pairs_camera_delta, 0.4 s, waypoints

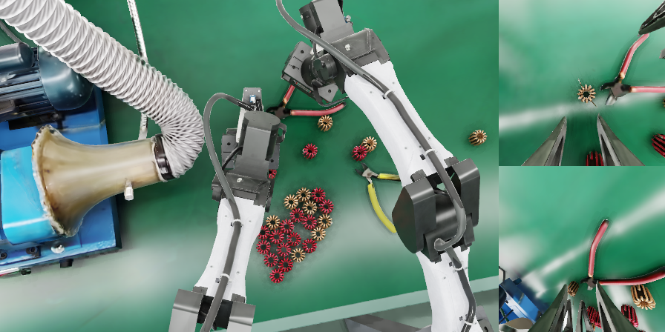R 85 -160 1000, -31 1 95, 83 48 27, 37. L 0 -62 1017, -1 -45 89, 100 1 2, 40. Camera 1012, 0 -21 -98

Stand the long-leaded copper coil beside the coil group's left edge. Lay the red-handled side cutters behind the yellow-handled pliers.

R: position x=+0 y=+0 z=+0 grip=+1 | L: position x=+5 y=-15 z=-28 rotation rx=+3.2 ry=+1.6 rz=+1.4 grip=+1
